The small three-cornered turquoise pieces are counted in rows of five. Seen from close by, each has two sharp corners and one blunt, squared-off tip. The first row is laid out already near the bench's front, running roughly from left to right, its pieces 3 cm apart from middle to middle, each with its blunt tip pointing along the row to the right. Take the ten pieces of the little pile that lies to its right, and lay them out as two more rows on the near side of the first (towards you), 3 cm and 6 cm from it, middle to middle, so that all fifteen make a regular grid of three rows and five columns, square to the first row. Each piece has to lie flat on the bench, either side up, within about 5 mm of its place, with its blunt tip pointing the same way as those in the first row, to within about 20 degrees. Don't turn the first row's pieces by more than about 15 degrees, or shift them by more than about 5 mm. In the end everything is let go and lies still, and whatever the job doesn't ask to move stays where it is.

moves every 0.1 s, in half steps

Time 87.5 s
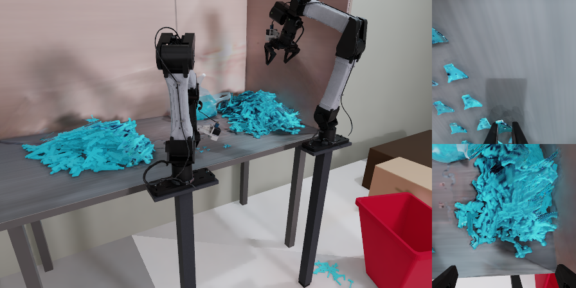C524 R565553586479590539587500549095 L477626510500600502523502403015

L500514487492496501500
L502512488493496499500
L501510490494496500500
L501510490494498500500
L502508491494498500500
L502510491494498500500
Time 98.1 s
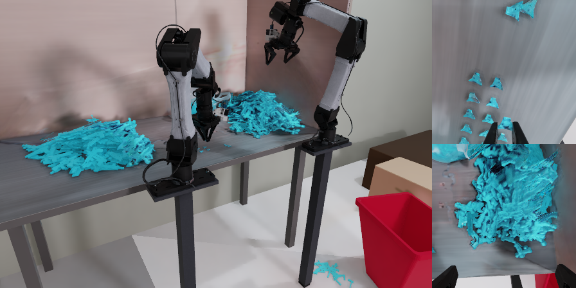C524 R565553586479590539587500549095 L489616521503599511570506429015

L435530455503514505500
L462542470496512505500
L478552476489510504500
L492550482486506504500
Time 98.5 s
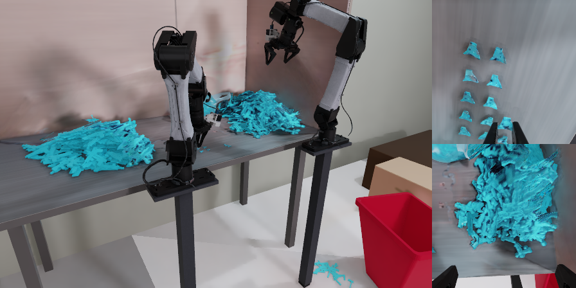C524 R565553586479590539587500549095 L483620516502600510566506425015

L494550482482504503500
L496538480486502501500
L496528483490500502500
L496520486
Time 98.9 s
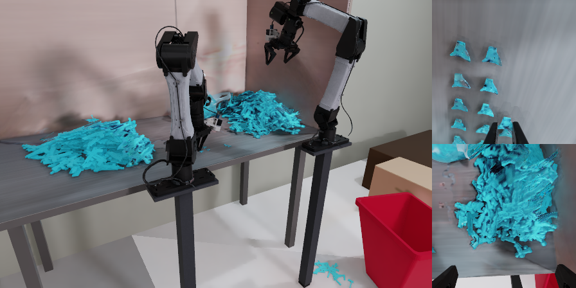C524 R565553586479590539587500549095 L483623516501600506565503424015

L496520486494498500500
L495520485494498500500
L495520485493500502500
L496516486494500500500
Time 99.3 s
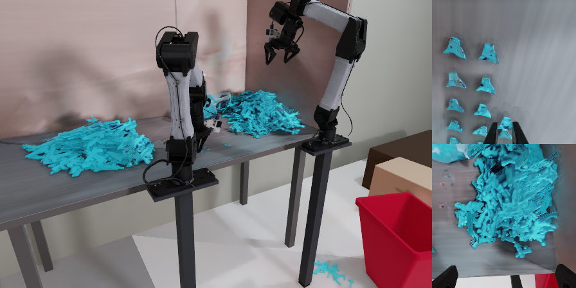C524 R565553586479590539587500549095 L483624515501600504565503424015

L498510493
L498504496
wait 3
L500506497497498500500
L501512496494498500500
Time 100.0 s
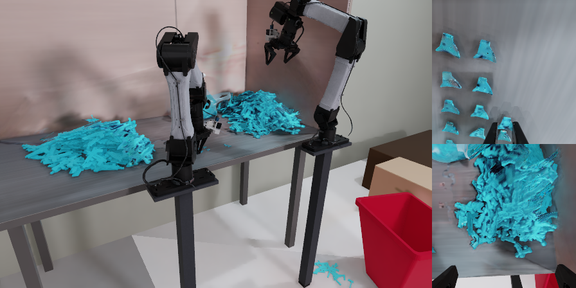C524 R565553586479590539587500549095 L483626514501600503565502424015

L500514494492498501500
L500514494492498501500
L500508497
hold
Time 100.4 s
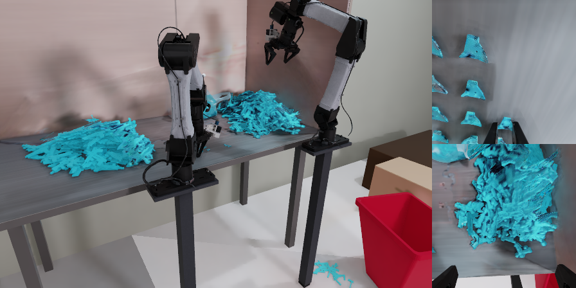C524 R565553586479590539587500549095 L482628513500600498565499424015

hold
hold
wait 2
L502498501500498500508
L502498501500498500508
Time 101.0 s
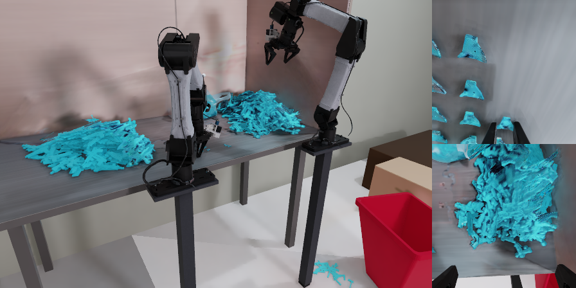C524 R565553586479590539587500549095 L483628512501600498565498424020

L500498503502498501506
L498498506
L496498507
L496498507
L499480517512498502500
L498462527523498501500
L502448528524494500500
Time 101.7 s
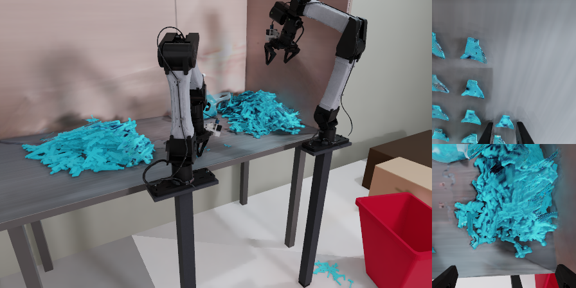C524 R565553586479590539587500549095 L483626513502600502565500424023

L505440525520490498500
L520444525507464498500
L538442530500440497500
L565456547495402493500
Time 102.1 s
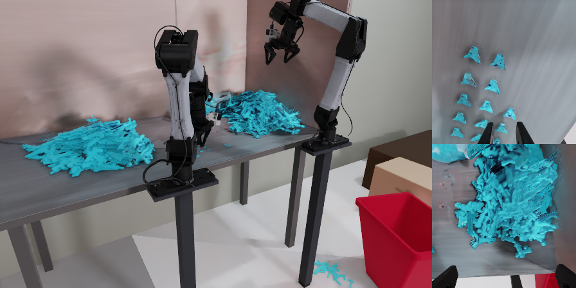C524 R565553586479590539587500549095 L487618518503600508577502436023

L581478553491374489500
L588498557488348490500
L591504559488334490500
L593500564491330492500
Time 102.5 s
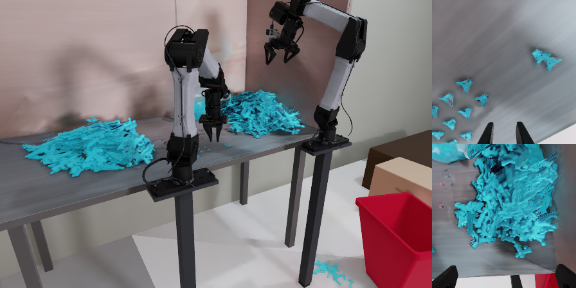C524 R565553586479590539587500549095 L500619527504600504600497494023

L592500568492328494500
L580502558494350495500
L565504545494372498500
L536514520494410500500
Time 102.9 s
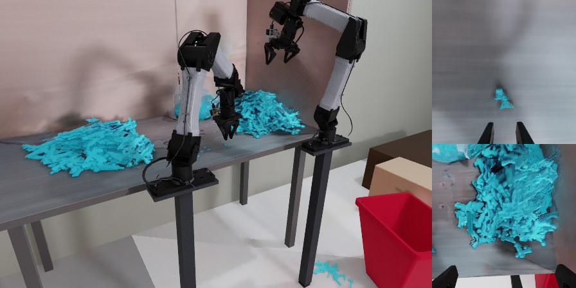C524 R565553586479590539587500549095 L512621536504600504582494556023

L516524506496442502500
L504528498497468503500
L504528498497482503500
L501522496497492503500
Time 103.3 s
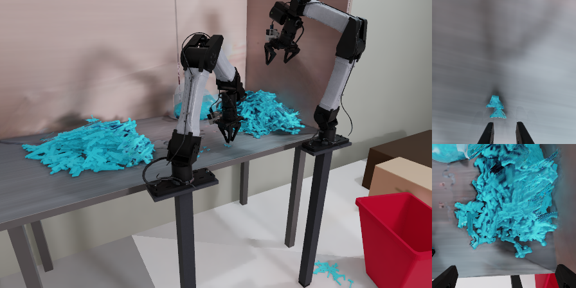C524 R565553586479590539587500549095 L513624537504600503571495570023

L502514494499496504500
L502506494
L501504496
L501504493
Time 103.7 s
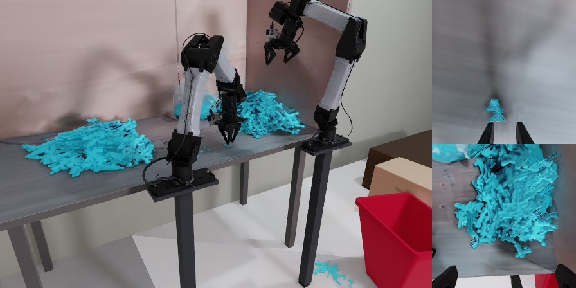C524 R565553586479590539587500549095 L514625537504600503570495571023

L501504493
L500504494
L497502497
L494502498
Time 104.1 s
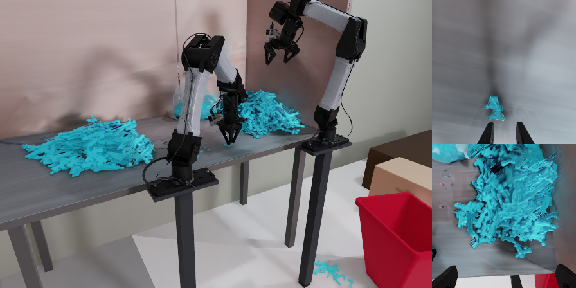C524 R565553586479590539587500549095 L514625536503600503570496571023

L494502498
L496500499
hold
hold
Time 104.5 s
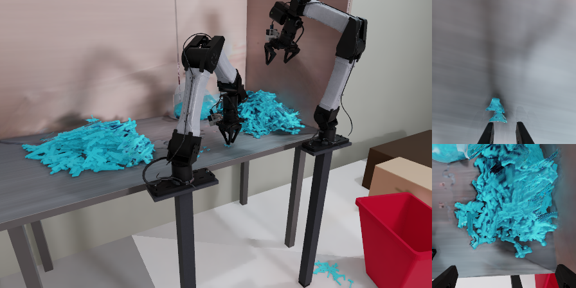C524 R565553586479590539587500549095 L514626536502600503570496571023

hold
hold
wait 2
L500504497497502500500
L500508494496504502500
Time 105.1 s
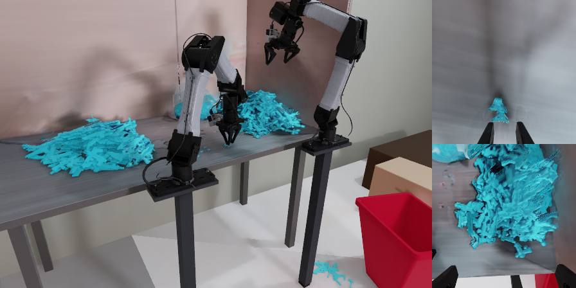C524 R565553586479590539587500549095 L513626536501600502570498571023

L500506494
hold
hold
hold
L501504498
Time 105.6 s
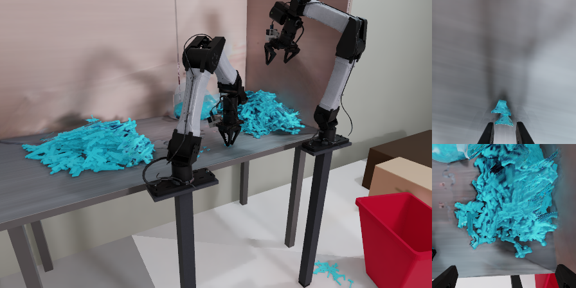C524 R565553586479590539587500549095 L513627535501600500570499571023

L501508498497502500500
L500512497
L498514496496502502500
L498508499
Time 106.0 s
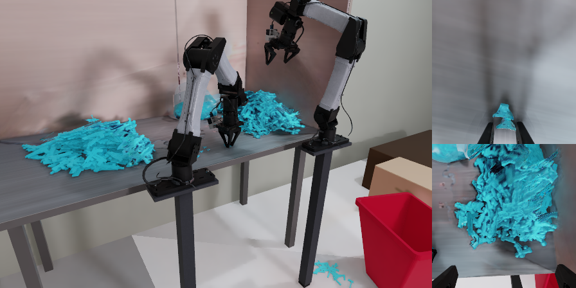C524 R565553586479590539587500549095 L513628534500600499571501571023

L500504500
L500504500
L500504500
L500504500
L500504500
L500504500
